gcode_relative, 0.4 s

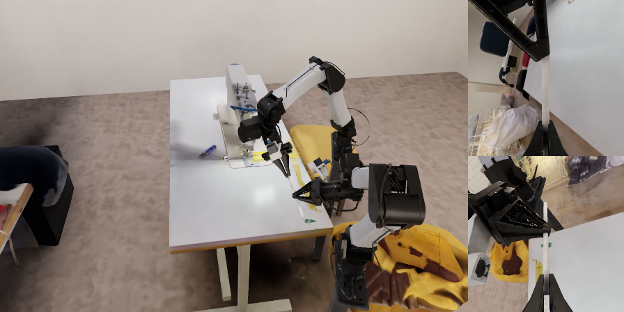R 214 60 141, -51 63 -58, 85 24 -48, 8. L 174 133 116, 90 -8 -42, -42 -39 -82, 7. Camera 210 951 885, 16 -78 -61, -98 -20 0

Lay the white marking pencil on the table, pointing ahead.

T1 G91 G1 X0.0 Y0.0 Z0.0 A0.0 B0.0 C0.0 S0.0
T2 G91 G1 X-0.4 Y0.7 Z-0.2 A-0.1 B0.1 C-0.1 S0.0
